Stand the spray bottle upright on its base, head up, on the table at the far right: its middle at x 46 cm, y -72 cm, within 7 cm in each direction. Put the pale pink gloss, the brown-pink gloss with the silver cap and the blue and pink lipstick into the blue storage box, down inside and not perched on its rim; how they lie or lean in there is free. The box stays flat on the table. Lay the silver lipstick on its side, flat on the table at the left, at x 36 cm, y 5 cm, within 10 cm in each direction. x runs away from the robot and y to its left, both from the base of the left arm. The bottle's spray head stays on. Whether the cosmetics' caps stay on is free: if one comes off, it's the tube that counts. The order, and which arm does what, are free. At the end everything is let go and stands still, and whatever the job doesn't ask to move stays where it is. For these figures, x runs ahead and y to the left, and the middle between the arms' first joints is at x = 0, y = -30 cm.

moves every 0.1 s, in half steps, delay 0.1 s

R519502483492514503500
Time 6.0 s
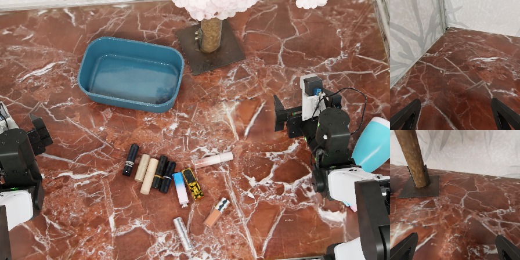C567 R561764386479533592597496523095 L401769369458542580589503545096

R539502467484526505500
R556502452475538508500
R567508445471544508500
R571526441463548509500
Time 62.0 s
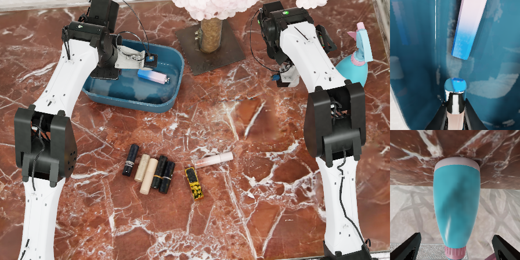C567 R587762402581558511486501599087 L456782414506595531489531406021

L506526504498504494490
L504520502498504494490
L504516502498504494490
L504516502498504494490
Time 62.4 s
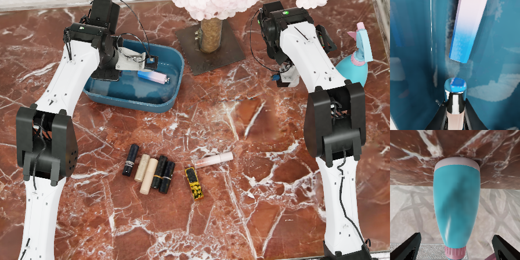C567 R587762402581558511486501599087 L456783414506595531489532406021

L504518500498504494490
L504516500
L502516498
L502510498
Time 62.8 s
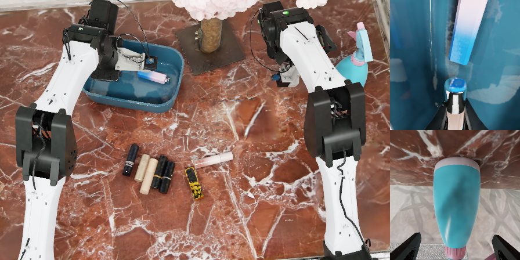C567 R587762402581558511486501599087 L457785415509595531489531406021

hold
hold
hold
hold
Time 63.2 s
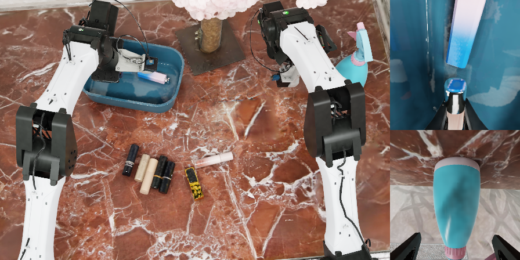C567 R587762402581558511486501599087 L457785414510595530488531406021

L498498500500500502518
L498498500500500502518
L500498500500500502516
hold
hold
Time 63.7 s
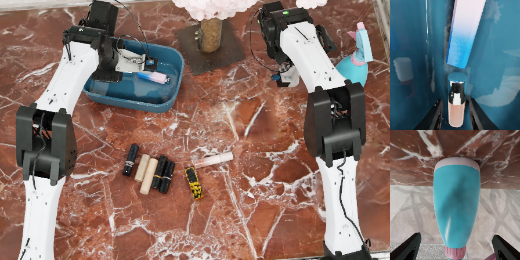C567 R587762402581558511486501599087 L457785414510595530488531406038

hold
L495456486
L490414469
L500380450502494500500
L511344437508488497500
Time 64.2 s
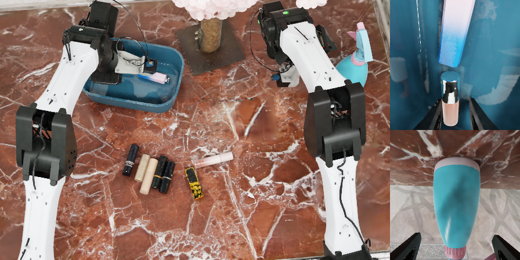C567 R587762402581558511486501599087 L456784411508596526488527404038

L514360451512490497500
L530392448510488495500
L549434442506488494500
L556460430500486496500
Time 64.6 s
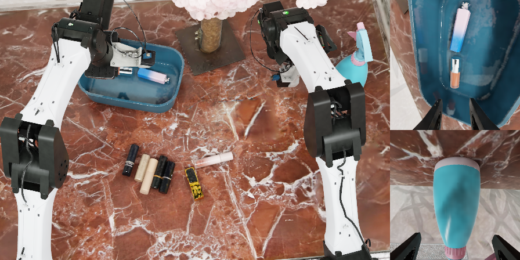C567 R587762402581558511486501599087 L458766404509595531492532405038

L567460433502486494500
L571450443504484494500
L571450445505482492500
L569458443500480494500
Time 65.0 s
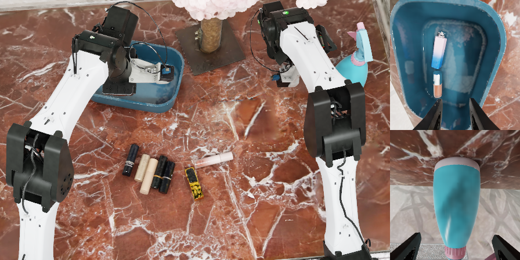C567 R587762402581558511486501599087 L470765394508596528496529404038

L565466435496480496500
L562470431494480496500
L562468429492480495500
L560466428492480495500
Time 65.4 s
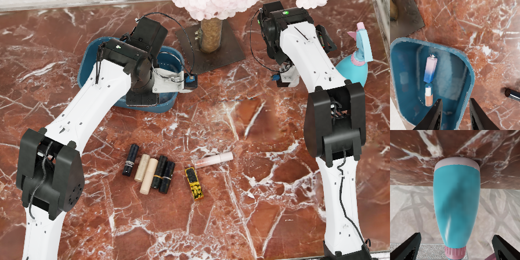C567 R587762402581558511486501599087 L482766385507597524501524403038

L562464429492480495500
L563462433494480496500
L565460435494480494500
L565464435494480494500
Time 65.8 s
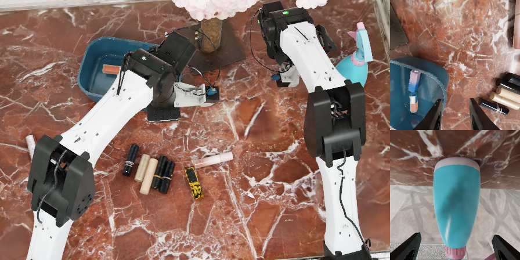C567 R587762402581558511486501599087 L493764375507598519507519402038

L563476435490480497500
L563486433486482501500
L563496433482482503500
L556526432477482508500
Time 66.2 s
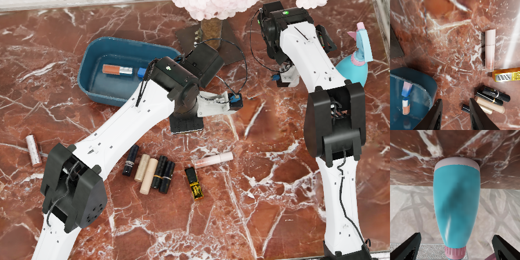C567 R587762402581558511486501599087 L505761366508598517512516402038

L545546433473480510500
L539552439473482512500
L524536454479484508500
L513532465485486507500
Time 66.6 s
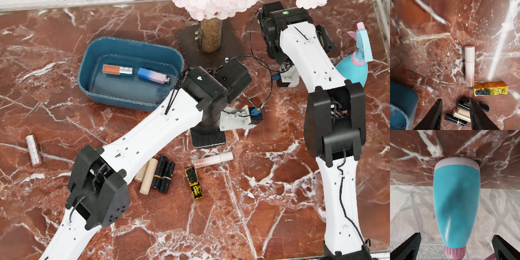C567 R587762402581558511486501599087 L513770359502600506517506402038

L504528474490488505500
L502530480492490503500
L504538480492494503500
L504540480492496505500
